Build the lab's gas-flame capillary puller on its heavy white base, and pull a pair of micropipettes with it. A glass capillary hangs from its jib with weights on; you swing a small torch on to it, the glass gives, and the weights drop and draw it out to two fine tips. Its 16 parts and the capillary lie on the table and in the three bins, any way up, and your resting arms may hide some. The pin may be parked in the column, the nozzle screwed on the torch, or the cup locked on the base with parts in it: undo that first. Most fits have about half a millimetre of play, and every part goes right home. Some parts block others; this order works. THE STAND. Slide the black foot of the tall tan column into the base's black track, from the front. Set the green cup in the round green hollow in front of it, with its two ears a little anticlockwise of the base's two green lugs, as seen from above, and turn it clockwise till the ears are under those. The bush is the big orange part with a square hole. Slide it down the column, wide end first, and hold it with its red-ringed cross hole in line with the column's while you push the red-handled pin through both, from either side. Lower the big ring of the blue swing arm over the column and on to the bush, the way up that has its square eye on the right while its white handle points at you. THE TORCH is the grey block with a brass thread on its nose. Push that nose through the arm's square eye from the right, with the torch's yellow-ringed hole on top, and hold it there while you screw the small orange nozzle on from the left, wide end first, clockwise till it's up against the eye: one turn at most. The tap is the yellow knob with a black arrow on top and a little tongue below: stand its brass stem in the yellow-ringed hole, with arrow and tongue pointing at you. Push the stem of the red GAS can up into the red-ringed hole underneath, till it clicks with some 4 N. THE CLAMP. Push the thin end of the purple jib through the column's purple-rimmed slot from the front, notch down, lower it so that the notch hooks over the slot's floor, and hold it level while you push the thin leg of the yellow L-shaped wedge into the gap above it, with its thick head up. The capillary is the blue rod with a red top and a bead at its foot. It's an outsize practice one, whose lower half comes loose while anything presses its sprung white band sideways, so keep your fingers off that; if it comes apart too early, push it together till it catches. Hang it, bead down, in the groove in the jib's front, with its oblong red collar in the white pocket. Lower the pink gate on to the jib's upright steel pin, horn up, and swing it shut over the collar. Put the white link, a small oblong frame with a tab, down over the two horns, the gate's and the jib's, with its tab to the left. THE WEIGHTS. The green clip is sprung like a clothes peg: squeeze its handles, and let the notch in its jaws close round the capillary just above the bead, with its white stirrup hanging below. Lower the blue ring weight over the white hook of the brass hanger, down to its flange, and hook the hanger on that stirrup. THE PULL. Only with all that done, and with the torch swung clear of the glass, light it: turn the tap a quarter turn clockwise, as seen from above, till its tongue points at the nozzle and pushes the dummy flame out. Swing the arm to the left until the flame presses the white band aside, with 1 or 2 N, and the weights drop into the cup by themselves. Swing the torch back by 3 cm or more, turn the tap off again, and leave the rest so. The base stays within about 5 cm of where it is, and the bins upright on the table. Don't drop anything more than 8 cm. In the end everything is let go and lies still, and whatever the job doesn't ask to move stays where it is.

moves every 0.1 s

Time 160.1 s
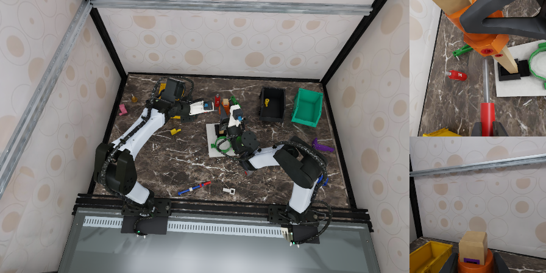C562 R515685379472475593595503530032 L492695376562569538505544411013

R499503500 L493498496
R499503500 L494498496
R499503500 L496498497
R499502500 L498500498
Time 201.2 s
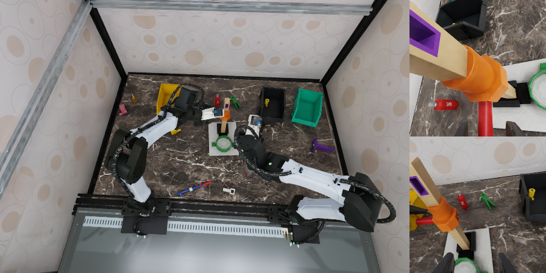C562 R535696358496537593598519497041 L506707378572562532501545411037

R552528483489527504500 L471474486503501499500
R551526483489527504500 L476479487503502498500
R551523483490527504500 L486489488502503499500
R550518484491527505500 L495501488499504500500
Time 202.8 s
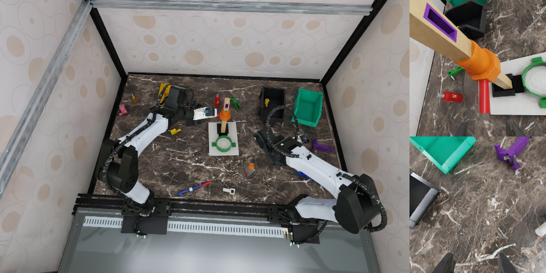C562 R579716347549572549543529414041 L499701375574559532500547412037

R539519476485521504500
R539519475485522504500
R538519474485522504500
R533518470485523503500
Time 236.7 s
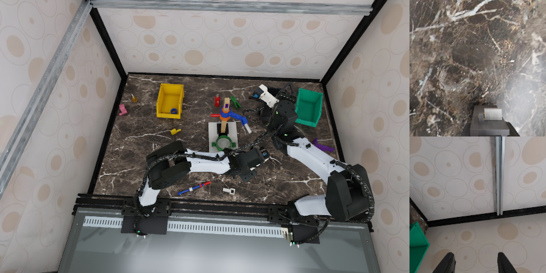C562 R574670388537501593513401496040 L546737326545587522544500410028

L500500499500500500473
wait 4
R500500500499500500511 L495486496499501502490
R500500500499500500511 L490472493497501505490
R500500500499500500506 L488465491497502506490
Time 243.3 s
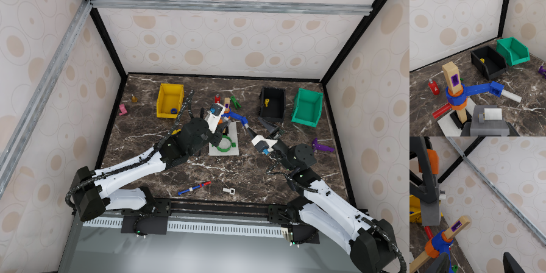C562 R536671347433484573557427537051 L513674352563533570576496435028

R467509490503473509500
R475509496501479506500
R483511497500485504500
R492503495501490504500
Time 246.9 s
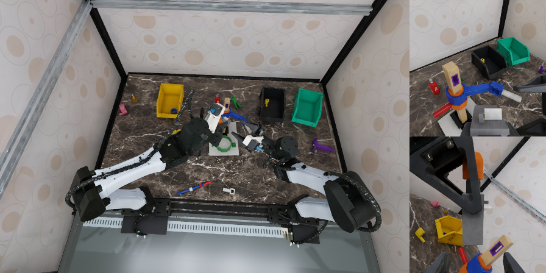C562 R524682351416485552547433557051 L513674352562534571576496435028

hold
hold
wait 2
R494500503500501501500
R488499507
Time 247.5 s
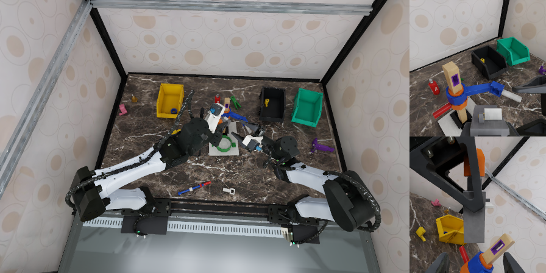C562 R523684351416487552547434558051 L513674352562534571576496435028

R490498508
R489490509502502502500
R489483509504502503500
R488481509505501503500
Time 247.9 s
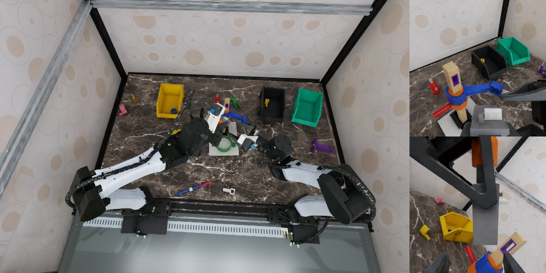C562 R520686353416489553546435560051 L513674352562534571576496435028

R491484508504501503500
R492485507504501503500
R491484506505501503500
R490482506505500503500
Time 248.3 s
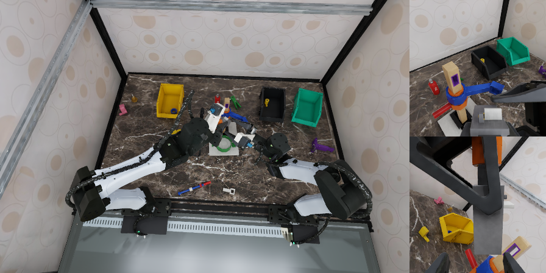C562 R517686355416489553546435561051 L513674352563534570576496435028

R490482506505500503500
R493482505505500503500
R495484504504500502500
R497485503504501502500
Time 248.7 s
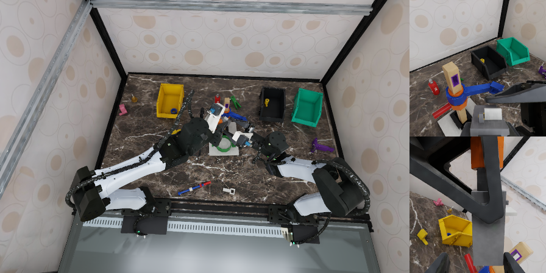C562 R516685356415489552546435561051 L513674352563533570576496435028

R497485502504501502500
R497486502504500502500
R498486502504500502500
R498488502504500502500
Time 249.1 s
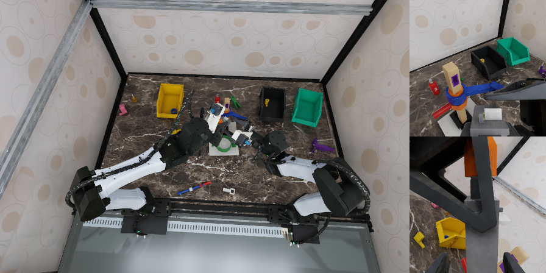C562 R515683356416487552547435559051 L513674352563533570576496435028

R499493501
R500496500
R500498500
hold
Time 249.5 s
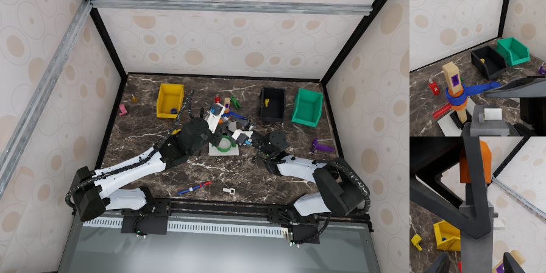C562 R515682356416485552548434558051 L513674352563533570576496435028

hold
R500500500500500500460
R500500500500500500460
R500500500500500500468
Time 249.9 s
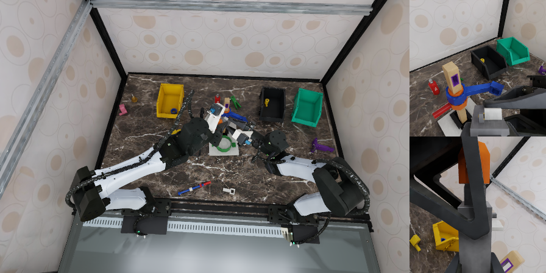C562 R515682356416485552548434558024 L513674352563534570576496435028

R499500499500500500477
R500500499500500500477
R500500500500500500477
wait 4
L500500500500500500516
L500500500500500500516
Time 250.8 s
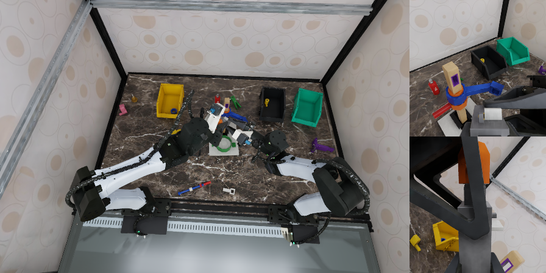C562 R515682356416485552548434558024 L513674352563533570576496435035

L500500500500500500515
L499502500
L499504499
L499504499
L499504499
L499504499
L488503489499499503500
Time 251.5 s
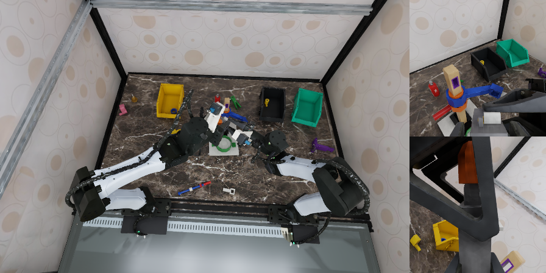C562 R515682356416485552548434558024 L513673352563532571576495435043

L478502479499499505500
L468503471498498508500
L474511477497498509500
R501497501503499496490 L480515481501499516500
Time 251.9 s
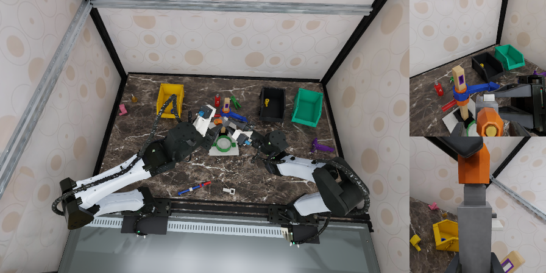C562 R515682356416485552547434558024 L506666345564529572576496435043

R502495502506498493490 L485515483505500521500
R502491501510497490490 L490510484509501525500
R503487500512496489490 L492500488513502526500
R505476501517496487490 L494494492515501526500
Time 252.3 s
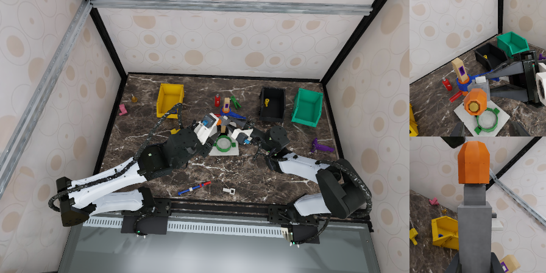C562 R515680358414489549540426554024 L504666339561534572572514432043

R506469502520495486490 L495495494516501527500
R508463502523495486490 L497499494515501529500
R507464501523495486490 L497502496515501529500
R504478498517495488490 L496504498511500524500
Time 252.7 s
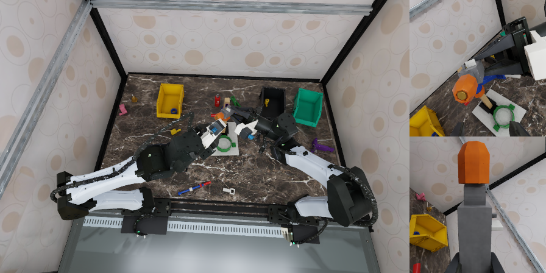C562 R518667361411488545530412536024 L505662336557534575565537433043

R502491496513495490490 L496502497512500523500
R502500496511495491490 L498499496513501524500
R503500497512495491490 L501499496516504524500
R503496498514495492490 L500501499517505524500
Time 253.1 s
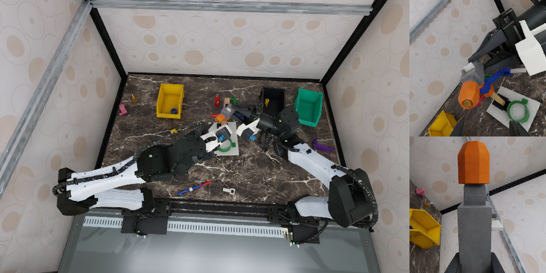C562 R519666361409490540521406526024 L505660334555533577554555437043

R503502502512495492490 L499505502516504523500
R502510504509495492490 L499506502515503520500
R502516506506496492490 L500506502513503517500
R502516505504497493490 L500508502510502514500
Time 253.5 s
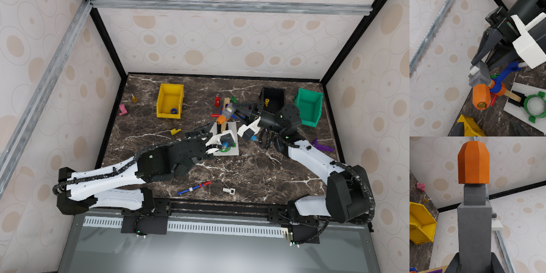C562 R520668362407493537514403518024 L505659335554531578542571443043

R501510502503497495490 L500510501507501512500
R501504500502498497490 L499510501510502514500
R501502500 L499511501513503517500
L499511501516505521500
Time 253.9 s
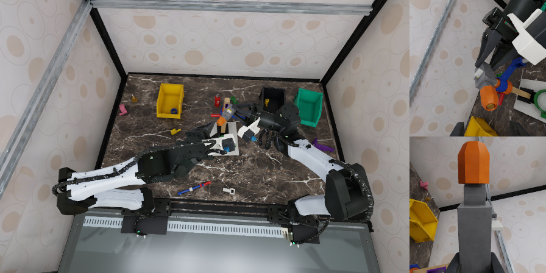C562 R520669362407494535512402515024 L504659335554529579532580449043

L500510502517505522500
R501502501 L500509502518505523500
L499509503519505523500
L499509503519505523500
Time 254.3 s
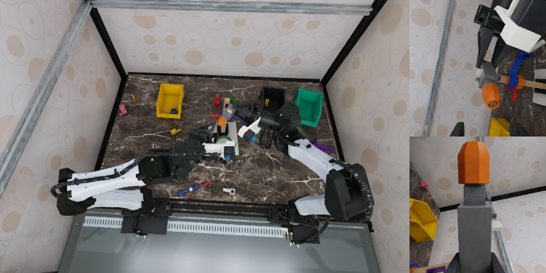C562 R520669363406495535511402515024 L504660336554526580514591462043

L499508502519506523500
L499508502519506523500
L500508502519506523500
L500511502516505521500
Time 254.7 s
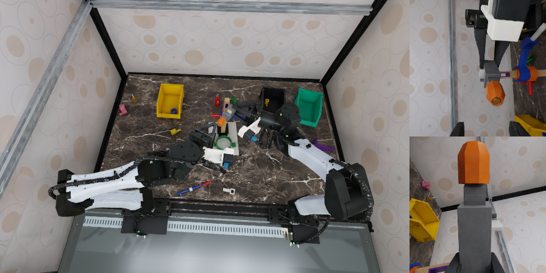C562 R520670363406495534511402516024 L503661336555521581494598479043

L499512503514504519500
L500512502509503514500
L500511502506502509500
L502509501503501506500
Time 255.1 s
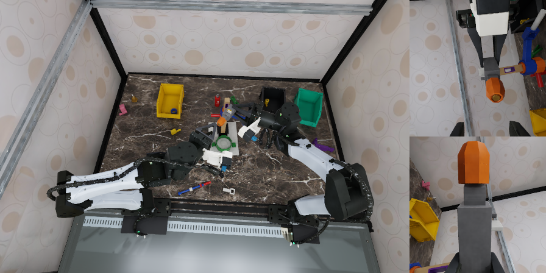C562 R520670363406495534511402516024 L502661336555519581483598489043

L502510501501501504500
L503511500500500504500
L502511500500500503500
L502510500500500503500
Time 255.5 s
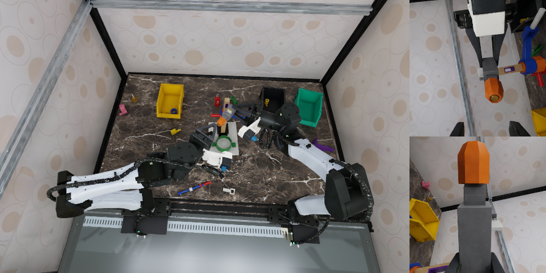C562 R520670363406495534511402516024 L502662337555519581481598490043

L502508500
L502504500
L501502500
hold
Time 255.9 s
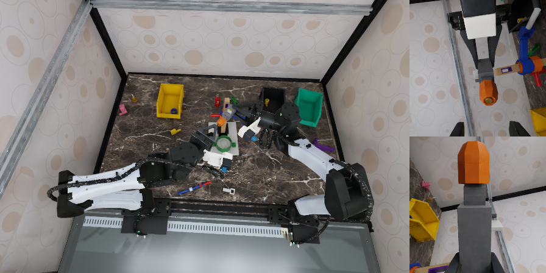C562 R520670363406495534511402516024 L503664337555520581480597490043

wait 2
L503501503
L506501506500500499500
L508502508
L507501509
L508501509
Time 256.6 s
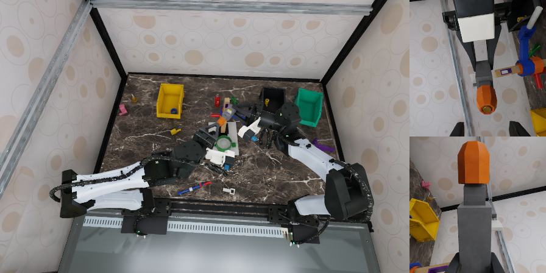C562 R520670363406495534511402516024 L504665339554520582480597489043

L508501508
L509501508
L509501508
L507499505
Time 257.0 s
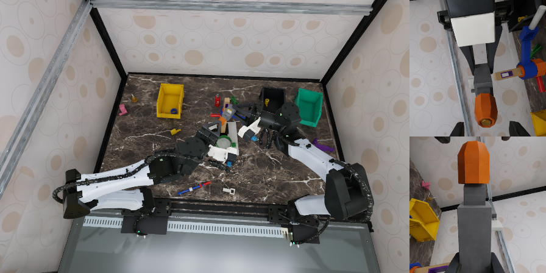C562 R520670363406495534511402516024 L507666342554520582480597489043

L506499505
L506498505
L506498506
L506499506500501500500
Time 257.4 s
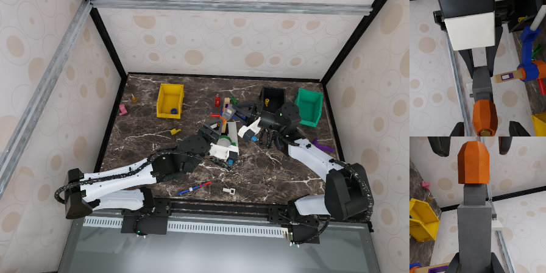C562 R520670363406495534511402516024 L508667344554521582479597489043

L505499506
L504498506
L503495504
L503494501
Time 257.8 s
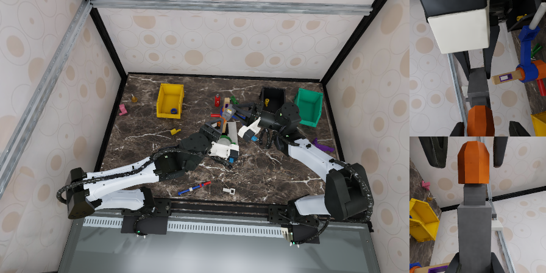C562 R520670363406495534511402516024 L508668346553521582478597489043

L503494500
L502495500
L502495500
L502495500
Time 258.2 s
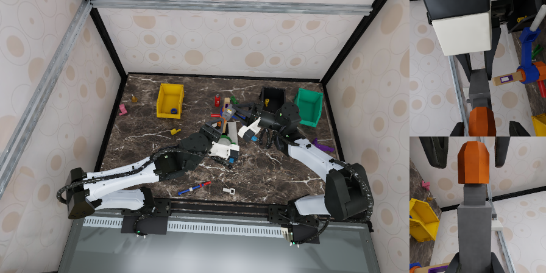C562 R520670363406495534511402516024 L509668345554521582479597489043

L501495500
L501495500
L500495501
L500495501
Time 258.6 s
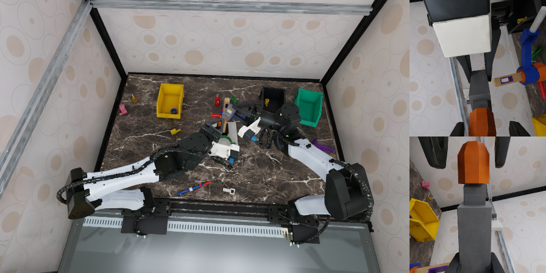C562 R520670363406495534511402516024 L509668345554521581479597489043

L500495501
L500496500
L500498500
hold
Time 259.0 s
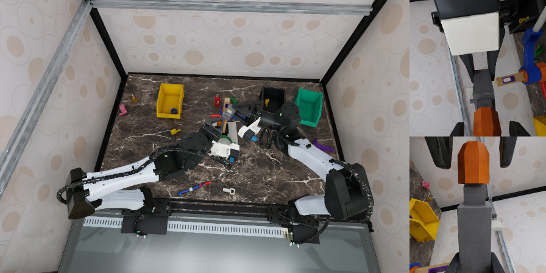C562 R520670363406495534511402516024 L509667346555520581480597489043

hold
L500499500500499500460
L500499500500499500460
L500500500500499500478
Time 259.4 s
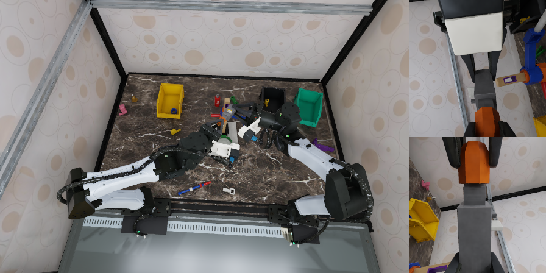C562 R520670363406495535511402516024 L509667346555520581480597489023

L499501500500499500478
L499501500500499500478
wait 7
L499501500490496485490
L499501500480492470490
L498501500472489458490
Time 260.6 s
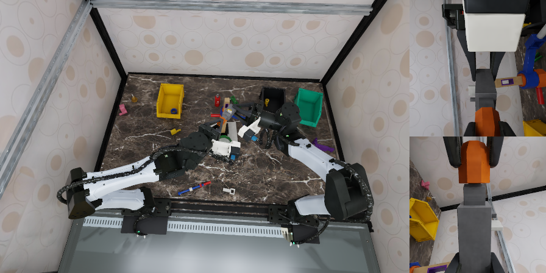C562 R520670363406495535511402515024 L509667346554520582496598479023

L498501500468488451490
L498501500466488448490
L498501499465488447490
L499501499465488446490
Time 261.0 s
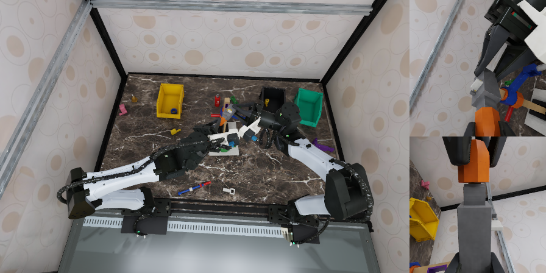C562 R520670363406495535511402516024 L510666345554520582544577453023

L499501498465488446490
L499502498465488446490
L498502498464488446490
L498502498464488446490
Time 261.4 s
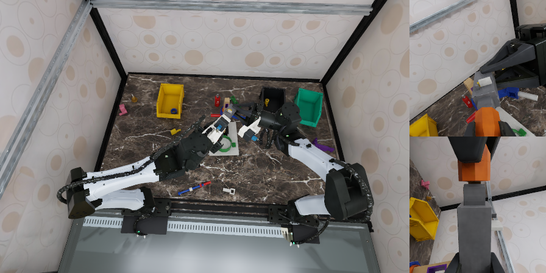C562 R520670363406495535511402515024 L510665345553520582578525443023

L498501498464488445490
L498501498464488445490
L498501498465488446490
L498501498465488446490
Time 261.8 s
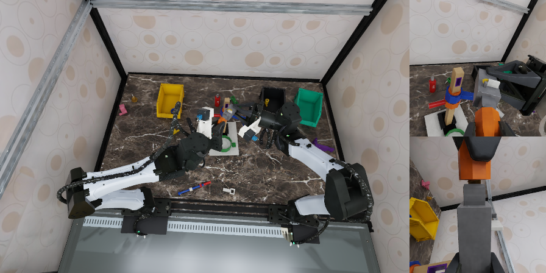C562 R520670363406495535511402515024 L510664345553520582582463456023

L498501498465488446490
L498501498465488446490
L498501498465488445490
L498501497465489445490
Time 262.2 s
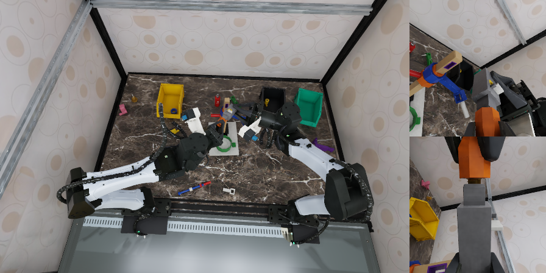C562 R520670363406495535511402516024 L509664346553520582553416486023

L498501497465489445490
L498501498465488445490
L498501498465488445490
L499501498474492460490
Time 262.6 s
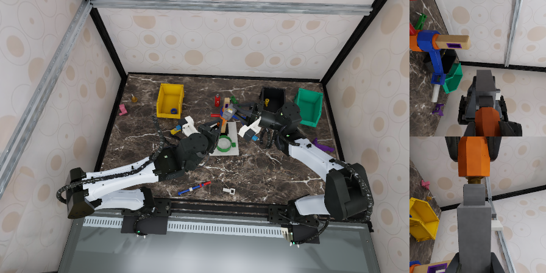C562 R521670363406495535511402516024 L508664346553520582504402521023

L499501498484495476490
L499501498492498488490
L499501498496500494490
L499501498
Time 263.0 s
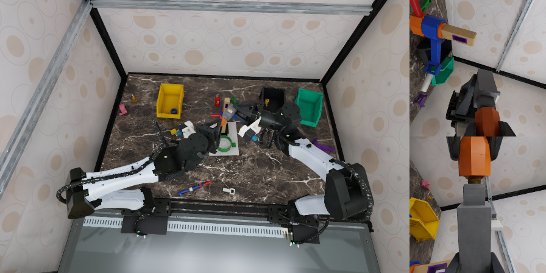C562 R521670363406495535511402516024 L508664346553520582488406531023

L499501498
L499501498
L499501498
L499501498
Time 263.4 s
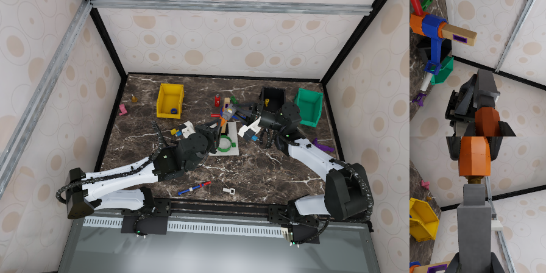C562 R520670363406495535511402516024 L508664346553520582487406531023

L500501498
L500501498
hold
hold
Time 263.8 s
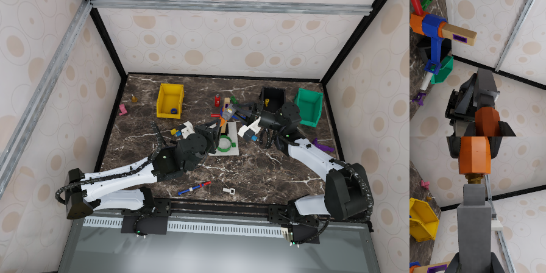C562 R520669363406495535511402516024 L507664346553520582487406531023

L501502500
L502502500
L502501500
L502502499
L501501500
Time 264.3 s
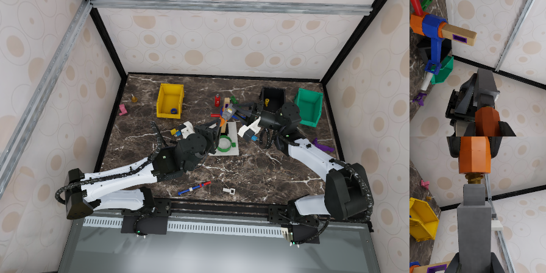C562 R520669363407495535511402516024 L507664346553520582488406531023

hold
L502501500
L502501499500500501520
L501501500500500501520
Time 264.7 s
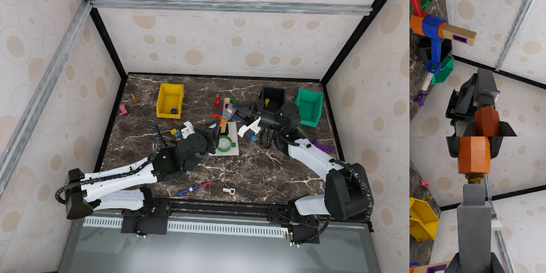C562 R520670363407495535511402515024 L507664346554520582488406531032

L501501500500500500518
hold
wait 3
L500501499
L499501499
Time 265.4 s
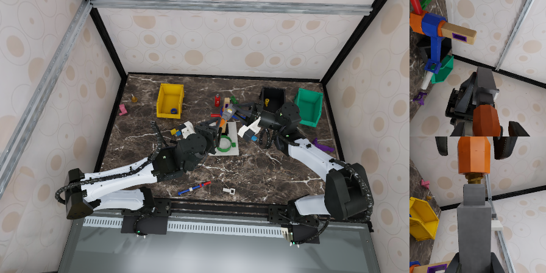C562 R520670363406495535511402515024 L508663345554520582488406531042

L497500495
L493500493
L491499491
L487499491
